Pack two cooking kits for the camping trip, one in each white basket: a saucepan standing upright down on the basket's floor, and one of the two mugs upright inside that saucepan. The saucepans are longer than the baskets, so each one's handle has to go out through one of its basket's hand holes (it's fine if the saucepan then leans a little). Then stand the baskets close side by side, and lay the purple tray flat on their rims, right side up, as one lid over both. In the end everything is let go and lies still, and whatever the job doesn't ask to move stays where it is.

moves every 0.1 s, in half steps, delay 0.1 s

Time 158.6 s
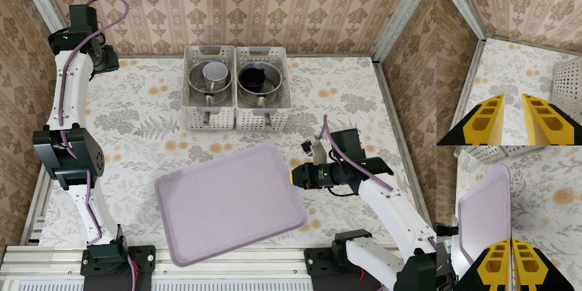C561 R550708340438575521578555530003 L420681415489583555597497524026

R471394515509450516497
R472402525510456518497
R475408535507466517497
R478412544506476519497
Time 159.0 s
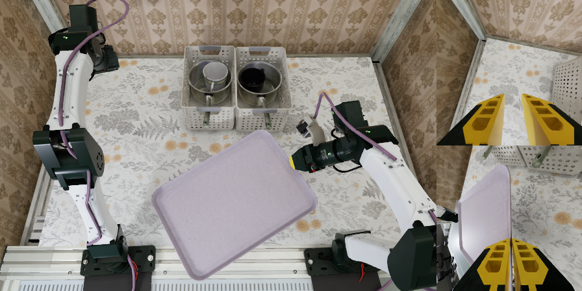C561 R549697348436575513570552549003 L420681415489583555597497524026

R483420553500486518497
R484426557497494518497
R486432560493502519497
R488436562493508519497
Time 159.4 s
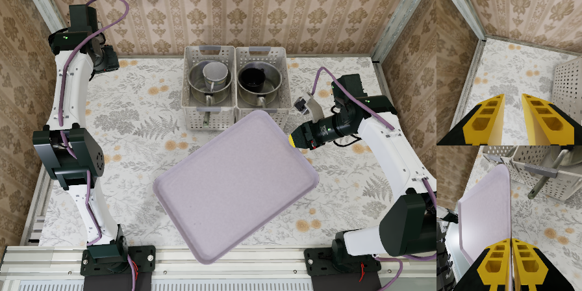C561 R548690360436575513569549553003 L420681415489583555597497524026

R491442556490512519497
R491448550488514519497
R493452544486514518497
R495456539486516518497
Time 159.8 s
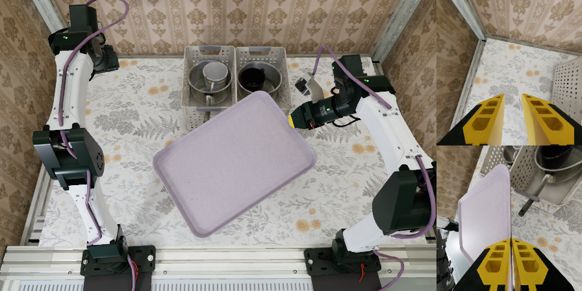C561 R549687372436575517571550549003 L420681415489583555597497524026

R496458538486516518497
R498460540488516516497
R499462544488516516497
R499464544489516515497
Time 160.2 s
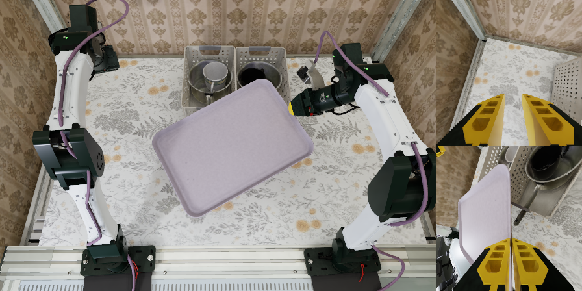C561 R549685380436574519574552543003 L420681415489583555597497524026

R502466544489518515497
R502466544489518515497
R503466546489518515497
R504466547492518515497
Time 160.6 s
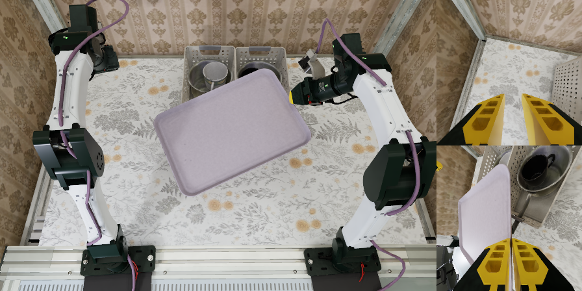C561 R550685388437575523577554536003 L420681415489583555597497524026

R506468546492518515497
R506470546492518515497
R507470550492516515497
R507472553492516515497
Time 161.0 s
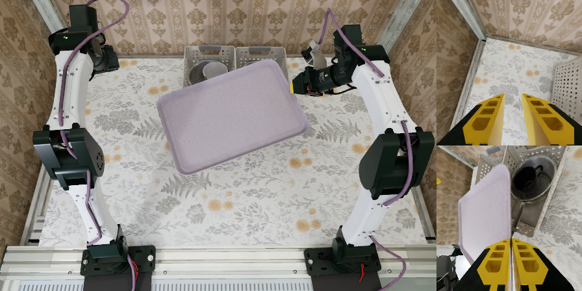C561 R552685396439575526579555528003 L420681415489583555597497524026

R507472550493518517497
R509474546492518515497
R509476546495518515497
R508474551495518515497
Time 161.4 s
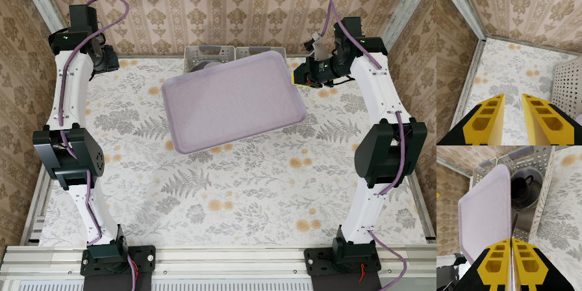C561 R554686405440575529580556520003 L420681415489583555597497524026

R510476550496518517497
R512476553498518515497
R513478550498518515497
R512478553498518515497
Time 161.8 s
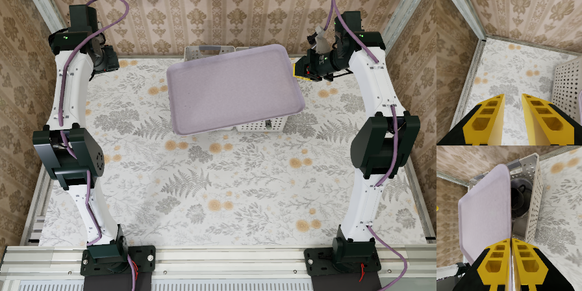C561 R556688413442575533581557512003 L420681415489583555597497524026

R513478550499516517497
R512478543499516517497
R511478533499514514497
R504472523502510514497
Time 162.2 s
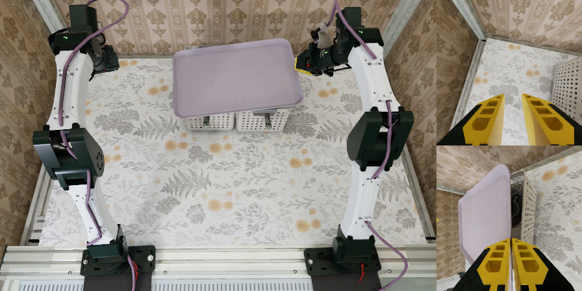C561 R559690420444575535581558504003 L420681415489583555597497524026

R501470523503506513497
R502468520505506514497
R503470524505506514497
R504474523502506514497
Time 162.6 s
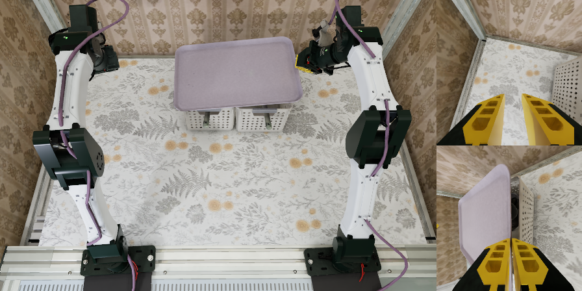C561 R559691422445575537581559501003 L420681415489583555597497524026

R505474527503506513497
R504474523503506513497
R504472510502504514497
R500470506503504513497
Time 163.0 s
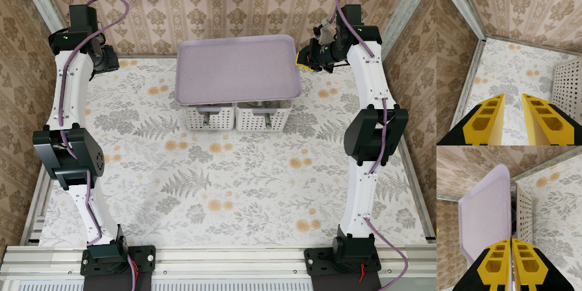C561 R560692425446575538581559499003 L420681415489583555597497524026

R498468504503502513497
R498468504503500513497
R498468504505500512497
R497468505505500512497
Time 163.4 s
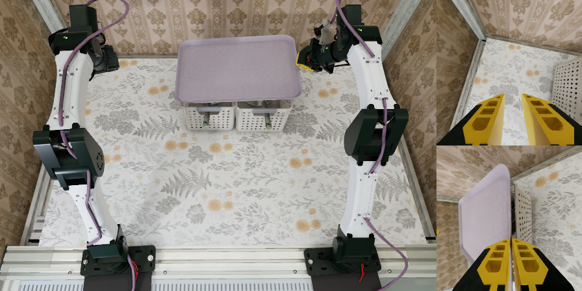C561 R561691425446575539580560498003 L420681415489583555597497524026

R496470504505500512497
R493474501504498510497
R490484498501496510497
R492490499501496507497
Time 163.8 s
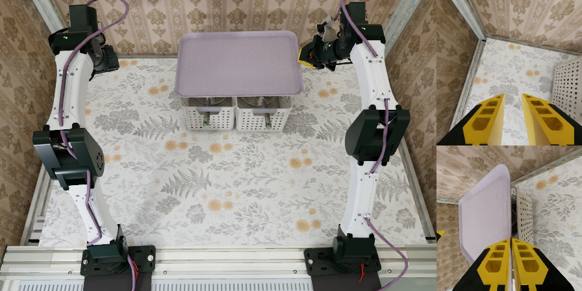C561 R561688426443572541578562499003 L420681415489583555597497524026

R495500497
R499508499
R501512499
R501512499
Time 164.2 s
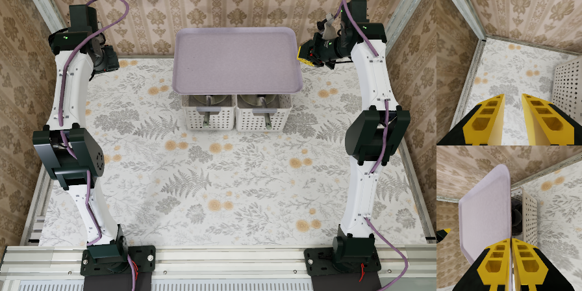C561 R560687426441570540576564500003 L420681415489583555597497524026

R503508497
R503506497
R501506499
R501506499
R501506499
R501506499
R501504499
R501504499
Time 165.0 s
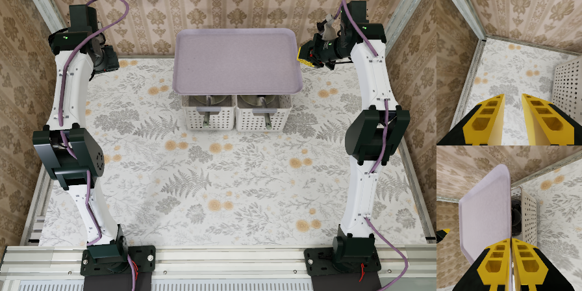C561 R560687426441570540576564499003 L420681415489583555597497524026

hold
hold
hold
hold
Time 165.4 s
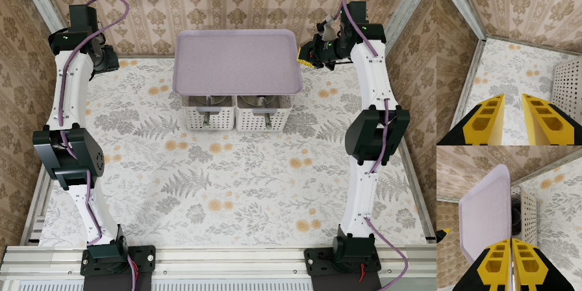C561 R560687426441570540576564499003 L420681415489583555597497524026

hold
R503510500
R503520500
R506532500
R505520506510500499497
R506498510516500500497
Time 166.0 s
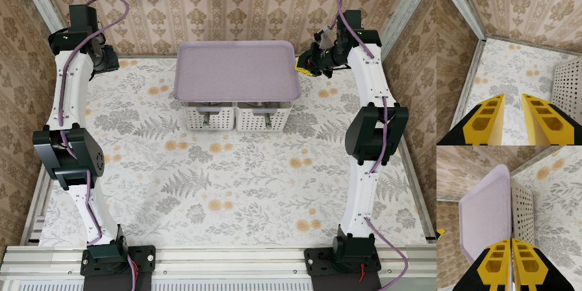C561 R560699424440573534576565494003 L420681415489583555597497524026

R505480509520502498497
R507484507514502498497
R507488507514502498497
R507490507511502498497
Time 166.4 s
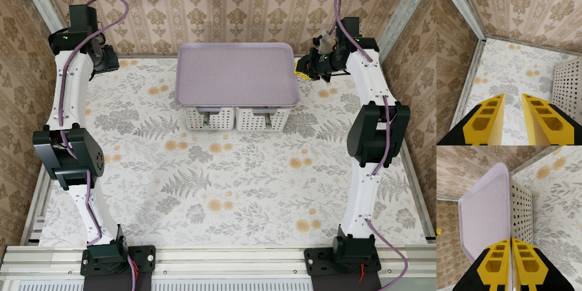C561 R560700424440571536575566497003 L420681415489583555597497524026

R508496506510504496497
R507498505507504496497
R507502505507504496497
R507502505504504496497
